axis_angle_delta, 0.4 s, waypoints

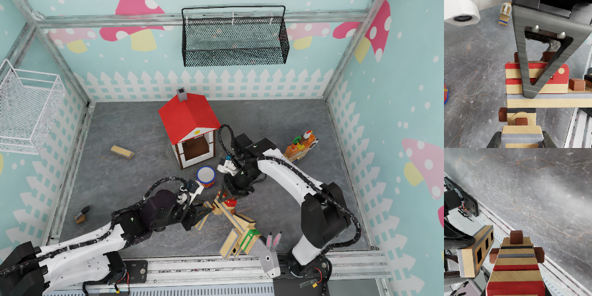R 195 -60 146, -37 56 -74, 20 -73 -65, 31. L 168 4 152, 33 -81 -48, -79 -51 34, 31. Camera -105 -27 986, 51 -3 -86, -3 -100 2

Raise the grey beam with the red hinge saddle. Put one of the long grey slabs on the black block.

right position: 0.0 0.1 0.1; rotation: 0.67 -0.48 -0.57 0.1; gripper: 0.0
left position: 0.4 -1.0 0.0; rotation: -0.61 -0.71 -0.34 2.6; gripper: 0.0
